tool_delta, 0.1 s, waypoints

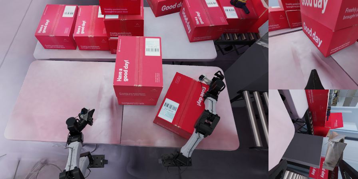R 636 1058 606, 46 24 86, 10 -97 22, 94. L -276 1058 331, 47 28 84, 87 -1 -49, 0. Camera 1248, 1 91 42, 100 -1 0

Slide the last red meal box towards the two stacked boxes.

R483503481504494500500 L501500500500500500500
